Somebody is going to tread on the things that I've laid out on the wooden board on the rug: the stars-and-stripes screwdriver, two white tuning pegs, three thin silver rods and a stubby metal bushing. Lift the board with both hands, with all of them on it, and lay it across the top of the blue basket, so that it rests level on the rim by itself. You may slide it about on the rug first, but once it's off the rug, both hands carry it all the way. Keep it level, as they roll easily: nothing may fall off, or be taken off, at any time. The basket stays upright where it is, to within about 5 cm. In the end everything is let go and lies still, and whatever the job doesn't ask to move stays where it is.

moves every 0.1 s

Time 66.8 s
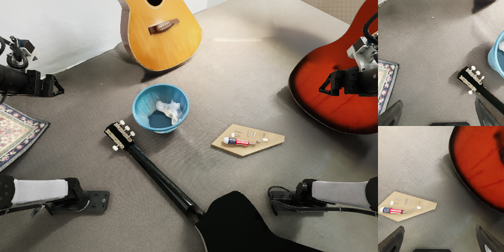C560 R612602344498586552600500503092 L395607340502588547600500495092

R499502500500498500500 L508502499500501500500
R499503499500497500500 L516503498500503500500
R497506499500494500500 L528504497500504500500
R495506499501492500500 L535503496502504501500
R494505499501490500500 L537502496503504501500
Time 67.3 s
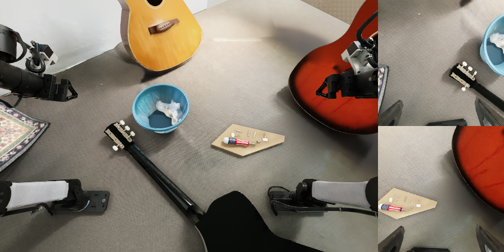C560 R611605344497587549600500506092 L404610339507589544599499487092

R494504497502489500500 L536503495502503501500
R494503497503489499500 L536504496502502501500
R494504497503489499500 L537505497502502500500
R495501498503491500500 L524502499
R495502498503491500500 L524502498503499500500
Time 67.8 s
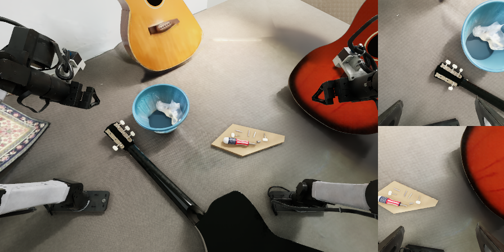C560 R609610343491588547598500519092 L422614336511590543597500476092

R495503498503490500500 L529503499503501501500
R494504497503489500500 L536505497502503500500
R495501498503491500500 L522503500
R495501498503491500500 L523506501501500501500
R495503498503490500500 L529508501501502501500
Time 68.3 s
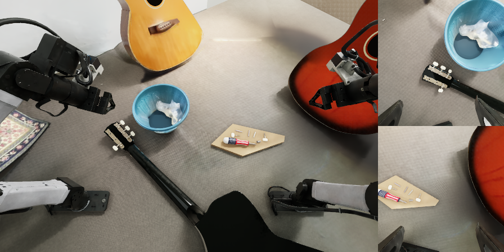C560 R608613342487588545596499529092 L435616334514589543595500468092

R495505498503489500500 L536510501501504501500
R494505498503488500500 L537511500501504501500
R494505498503487500500 L538511500501504501500
R494505498503488500500 L535510500501504501500
R494505498503487500500 L535510500501504501500
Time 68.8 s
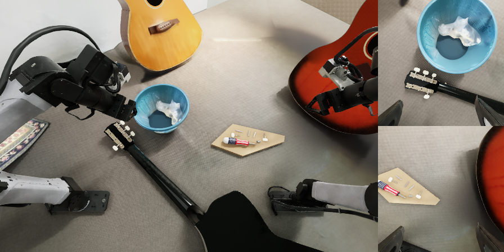C560 R607618341481589542591499541092 L451621332518590540591501458092

R493506497503487501500 L537510501501504500500
R494505498503488501500 L534508501502504500500
R494506498503487501500 L536507502502505500500
R494506499504487500500 L538506502502506499500
R494506499503488500500 L535503503503505499500
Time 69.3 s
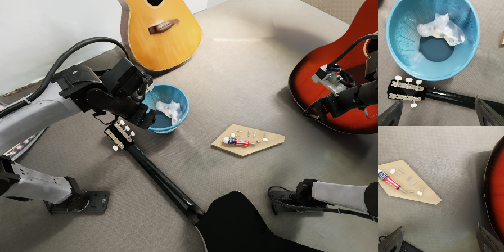C560 R605622340476589538584500554092 L465628330519591536585502448092

R494507499503487500500 L537501503503506498500
R494508499503487501500 L540499503504506497500
R494507499503488501500 L536498504504505497500
R494508499502488501500 L536501503503506498500
R494510500502486501500 L540501503503507497500
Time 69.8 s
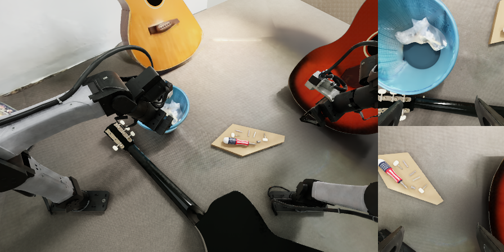C560 R604626339472589535577499564092 L476632329522592534580503441092

R495509500502488501500 L534499504503507497500
R495511501502488501500 L536502502502508498500
R495513500502487501500 L540503502502510497500
R496511500501489501500 L535500501502509497500
R496512500501488501500 L535503499501510497500
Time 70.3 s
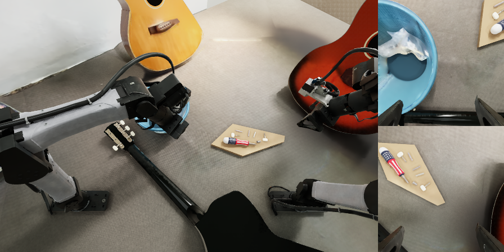C560 R602632338468590530566498575092 L489638328525592531574503432092

R495514501501486501500 L540503500502511497500
R494517500501484502500 L546507499501513497500
R494518500501483502500 L546511498501514498500
R494518500501483501500 L544511498501514497500
R494518500501483501500 L543509498501515497500
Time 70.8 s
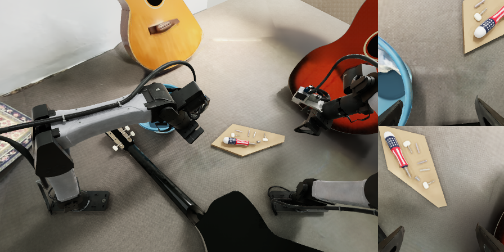C560 R601639337463590522551499586092 L503645327528592526563503422092

R494519499501483501500 L541509498501515497500
R494519499501482502500 L541510498501515497500
R493519499501482502500 L539511498500515497500
R493519500501482501500 L538511498500515497500
R493520500501482501500 L536512498500515497500
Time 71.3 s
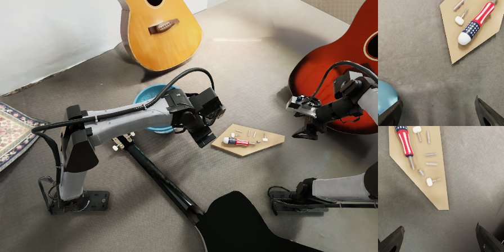C560 R601648336460591514534500594092 L515653327531593520549502413092

R493520499501482501500 L536512497501516496500
R492521499501481501500 L534513497501516496500
R493521499501481501500 L532513497500516497500
R493514499501486501500 L524506498500512497500
R494513499501487501500 L522506498500511497500
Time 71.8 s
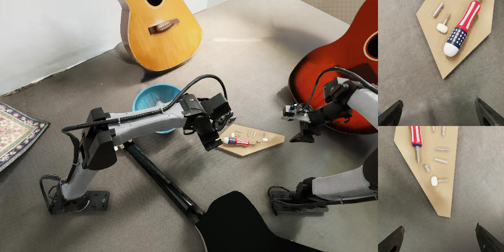C560 R600655335459591506516501599092 L523660327534593514535501406092

R494513499501487501500 L521505497500511497500
R495515499500487501500 L521506498500511497500
R495514498500488501500 L518507497500510498500
R496511499500490500500 L515506497500509498500
R496510499500491500500 L514504497500508498500
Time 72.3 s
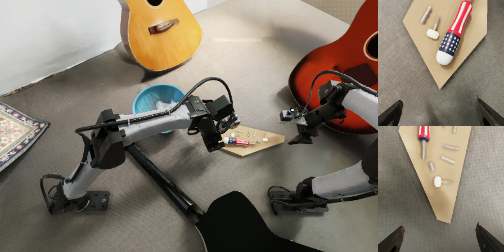C560 R599660335458591501504501600092 L527664327535593510526500403092

R496510499500492500500 L514503498500508497500
R496509499500492500500 L514502498500507497500
R496508499500493500500 L513502498500507498500
R497509499500493500500 L513502499500506497500
R497507499499494500500 L511501498500505497500
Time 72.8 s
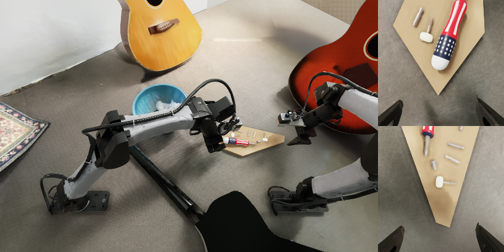C560 R599663335458591498497501600092 L528667326536593507520500402092

R497505499499496500500 L510499499500504497500
R497503499500497500500 L510498499501503497500
R497501500 L509498500501502497500
R497501500 L509498500501502497500
R497501500 L509498499500502498500
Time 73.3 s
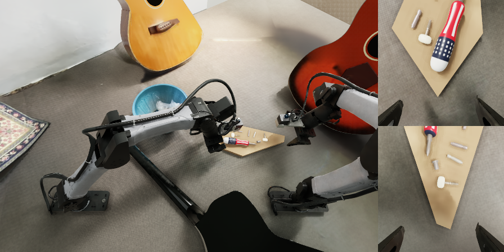C560 R599663334459591497495501600092 L529667326536593507519500402092

R498501500 L507499499
L505499499
L501499499
hold
hold
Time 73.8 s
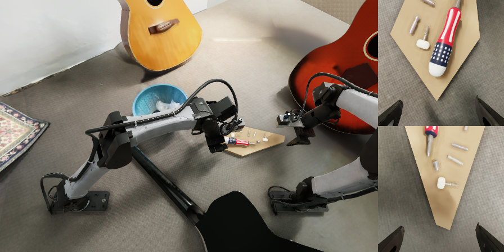C560 R598663334459591497494501600092 L531667326538592506517500401092

hold
hold
hold
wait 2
R500504502 L501504502
R501508503 L503508503
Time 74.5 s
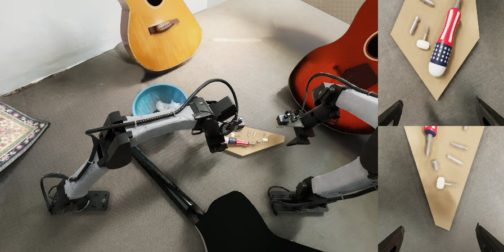C560 R598664335459591497494501600092 L531667326538592506517499401092

R502517503 L503517503
R502521503 L503522504
R502521501 L501524503
R502518500 L497526502
R502513500 L495526501499500503500
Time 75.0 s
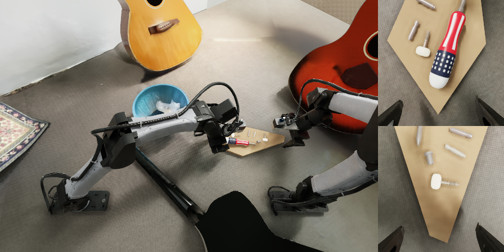C560 R599673336459591496493501600092 L534671327540591507517500401092

R502510500 L494524500499500503500
R502508500 L493521500
R502508500 L493520500
R502508499 L493520500
R502509500 L493521500
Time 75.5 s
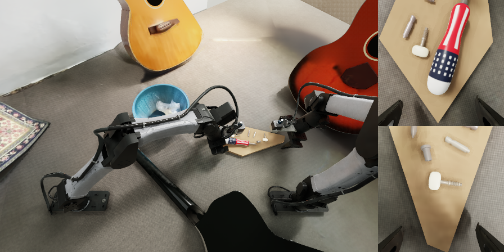C560 R599677336459591496493501600092 L534675328540591507517500401092

R502508500 L493521500499499503500
R502505499 L493518500499499503500
R502502499 L493515500499499503500
L493513500
R502500500 L493513500
L493513500
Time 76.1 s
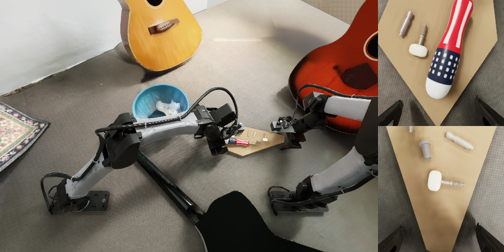C560 R599678336458591496493501600092 L534677327540592507517500401092

L493513500
R502500501 L494509500
R501499501 L497505501
L498502501
hold
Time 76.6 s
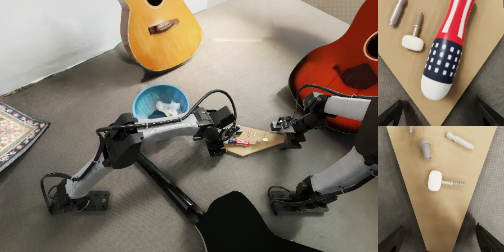C560 R599678336458591496493501600092 L532680327538592506517500401092

hold
hold
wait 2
R501499501500501500495 L500499500500500500495
R501499501500501500495 L500499500500500500495
R501500501500501500491 L500499500500500500491
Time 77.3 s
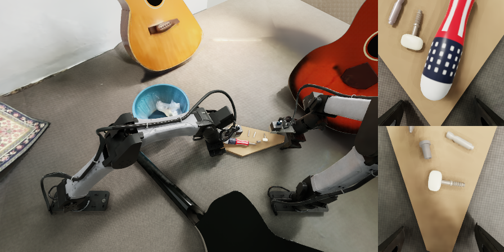C560 R599678336458591496493501600087 L532680327538592506517500401086

R501500502501501500491 L500499500500500500491
R501499501500501500491 L500499500500500500491
R501499500500501500491 L500499500500500500491
R500499501500500500491 L500499500500500499491
R500500501500500500491 L500499500500500500491
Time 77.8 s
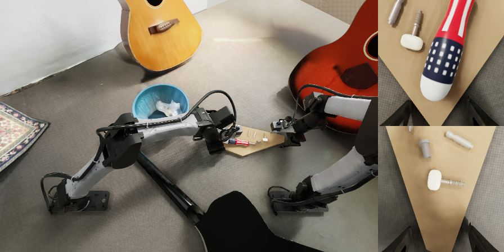C560 R599678336458591496493501600071 L532680327538592506517500401071

R500500501501500500491 L500499500500500500491
R500500501500500500491 L500498500500500500491
R500499500500500500491 L500498500500500500491
R500499501500500500491 L500498500500500500491
R500500501501500500491 L500498500500500500491
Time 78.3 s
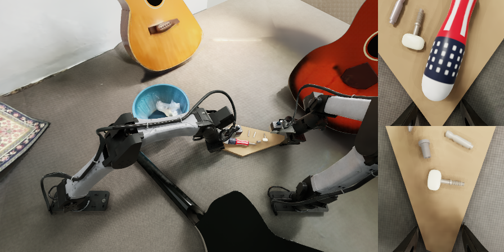C560 R599678336458591496493501600055 L532680327538592507517500401054

R500500501501500500491 L501498500500500499491
R500499500500500500491 L501498499499501499491
R500499500500500500491 L501498499499501499491
R500500501500500500495 L502498499499501499495
R500500501500500500495 L502498498499501499495
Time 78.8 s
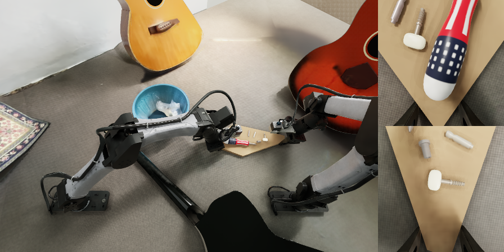C560 R599678336458591496493501600048 L532680327537593507517501401049

R496499500500500502495 L505495498499501498495
R493498500500500504505 L508492497500502496505
R491498500500500505500 L510490496500502495500
R488497500500500506500 L511489496499502495500
R488497500501500506500 L511487498499502494500
R489497501501500506500 L512485498500502494500
R489493502501500507500 L515476499500502492500
R489488503502500507500 L517467500501502490500
R490478509505500506500 L519458500502502489500
R491468514507500505500 L520450501502502488500
R491464514508500505500 L520445502503502488500
R491463513508501506500 L519443502503502488500
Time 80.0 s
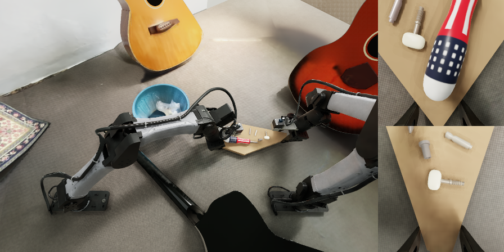C560 R599673337459591496493501600048 L532677328538592506517500401049

R490470510507501506500 L518447500503502489500
R489475509507500506500 L518450500503502488500
R488480509507500506500 L518454499503502488500
R488483508506500507500 L517456499503502488500
R489484508506501507500 L517456499503502488500
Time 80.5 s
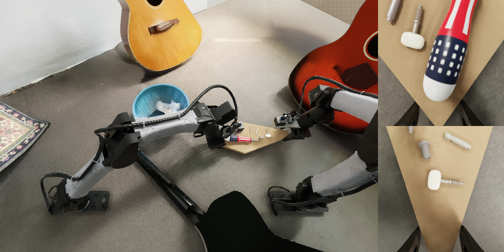C560 R599670337459591497493500600048 L532675328538592506517500401048

R489484508506500507500 L517456499503502489500
R488484508506500507500 L517456499503502489500
R488484508506500507500 L518456499503502488500
R489487507505500506500 L517460499503502489500
R489491505503500507500 L516467498502502490500
R488494503502500507500 L515473497501502491500
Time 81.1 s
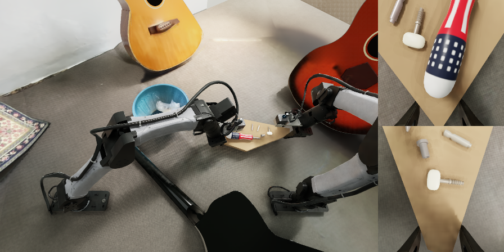C560 R600667339460592501493496600048 L533670329540591508517502401048

R487495502501500507500 L515476496501502492500
R487495502501500507500 L515476496501502492500
R487495502501500507500 L514477496501502492500
R487495501501500507500 L514478495500503492500
R487495501501500507500 L514478495500503492500
R487495501501500507500 L514478495500503492500
R487496501501500507500 L514479495500502492500
R486493500501500508500 L514477496500502492500
R485491499500499508500 L514476497500502493500
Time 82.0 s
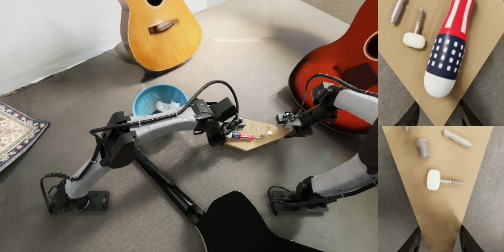C560 R600667339460592501494496600048 L533669329540591509517502402048

R481485499499499509500 L512468499500502493500
R477480499498499509500 L510463502501502492500
R470474500497499509500 L504458505501503492500
R463470500496499510500 L498451508501502492500
R455467502496499511500 L490452510501503494500
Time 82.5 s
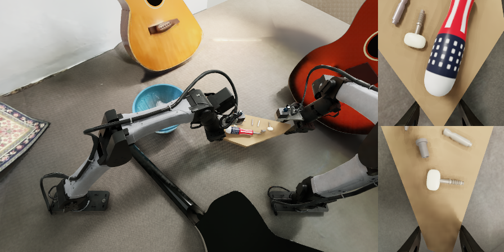C560 R597659340459591499494499600048 L530659330540591506517499402048

R451466502497499511500 L486456511502503495500
R456474500497499511500 L492466509502503494500
R454475499497499510500 L489472508501504495500
R449474499496499510500 L483477506500504496500
R449476498496498510500 L483483503499504497500
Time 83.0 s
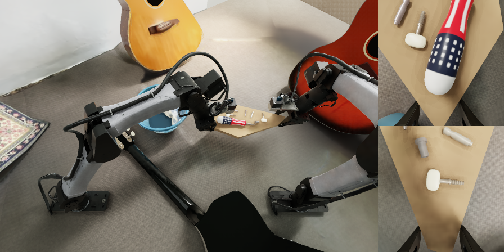C560 R587649344458591499496499600048 L519647334540591506516500401048

R445479499496498511500 L480485504499505497500
R441483499494498510500 L476488504499505497500
R443486498494498510500 L479492503498505497500
R441491500494498510500 L477495505498506497500
R438497501493498509500 L476500505498506497500
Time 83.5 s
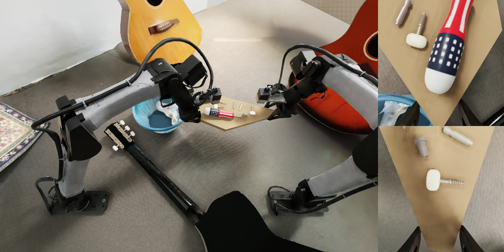C560 R574642346458591500498499600048 L506640338541591506514500401047

R438499501493497509500 L477503504498506497500
R437500502494497508500 L476504506499506496500
R437500501494498508500 L476505507499507496500
R437502501494498507500 L477506507499508496500
R436502500494498507500 L476506506499508496500
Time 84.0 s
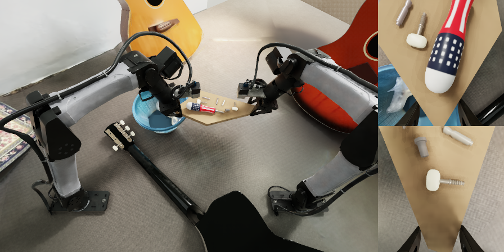C560 R558642351458591499499500600048 L490639344542591505513499401047

R434502499495498507500 L475507505498508495500
R434502498495498507500 L476507504498508495500
R434502498495498507500 L476507504498509495500
R433502499495497506500 L476508503497509495500
R435503498495497506500 L478509501496509495500
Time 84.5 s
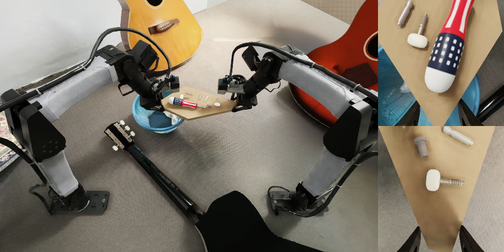C560 R541642355458591501502500600048 L473639350542590505511500401047

R434504496495497506500 L477509499495509495500
R433504494495497506500 L477509498495510495505
R439503493495497506500 L483509496495509495500
R439504492495497505500 L484509497495510494500
R437504492495497504500 L482509497494510493500
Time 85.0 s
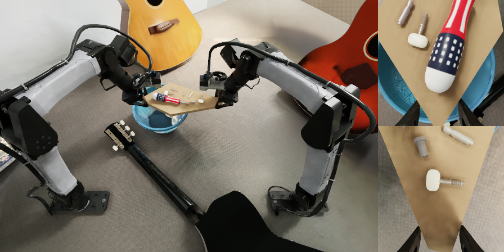C560 R525642359458591501504501600048 L457639355542591504510500400047

R444505490495497505500 L490509495495509493500
R445506490496497505500 L492509497495509493500
R444505491496496505500 L492508499495509492500
R441506492497496505500 L489510501495509492500
R443507492497496505500 L492511503495509492500
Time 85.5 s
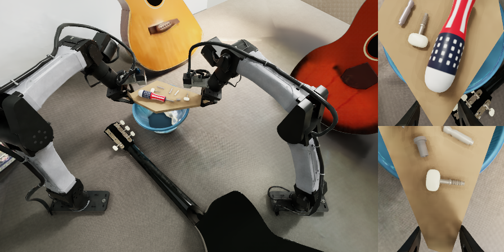C560 R512642361459591501506502600048 L444639359542591504509500400047

R451509490497497505500 L500518500494510492500
R456513489497497505500 L505525498492509492500
R464520486496496504500 L511531495492509492500
R470523484496496503500 L515532493492508493500
R473521483496495503500 L517529490492508493500
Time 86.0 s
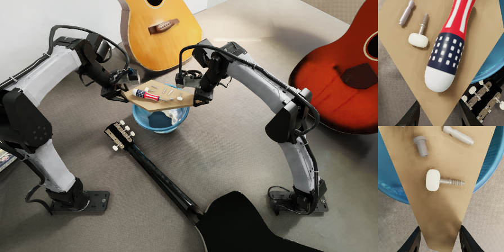C560 R506646363459591502508501600048 L438642362542591505507502400047

R476519481496495503500 L517531487490507493500
R478515482497495504500 L517532487490507493500
R479512482497495504500 L517532487490506494500
R480505482498495504500 L517531486490506494500
R481505483498495504500 L515533485489505495500
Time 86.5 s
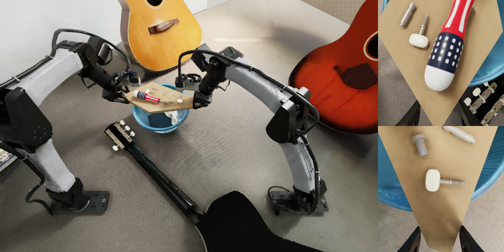C560 R506650363460592502509502600048 L438645363542590506506504400046

R481506483499495504500 L514534485489505496500
R480506483498495504500 L514531484489505496500
R481507484498495504500 L513531484488505496500
R481508484498495504500 L512531484488504496500
R481509484498494503500 L512531484488504496500
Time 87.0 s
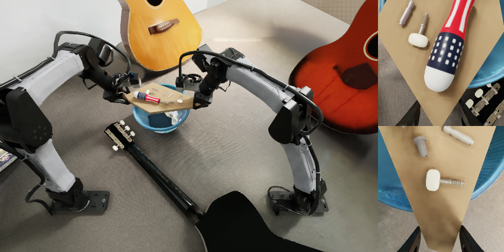C560 R506649363459591503510501600048 L438647363543590506505504400046

R481508484498494503500 L512530483488504496500
R481508484498494503500 L512529483488504496500
R481508484498494503500 L512528483488504496500
R481508484498494503500 L512528483488504496500
R481508484498494503500 L513527483488504496500
R481509484498494503500 L513527483488504496500
R481509484498494503500 L512527483488504496500
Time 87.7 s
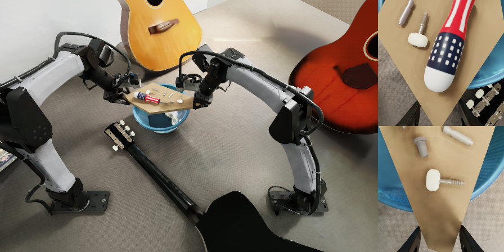C560 R506649363459591504510500600048 L438648363543590506505505400046

R481508484498494503500 L512529483488504496500
R481508484498494503500 L513530482487504497500
R481508484498494503500 L512534481487504497500
R481507484498494503500 L512536481486504497500
R481507484497494503500 L512538480485504498500
R481507484497494503500 L512538479485504498500
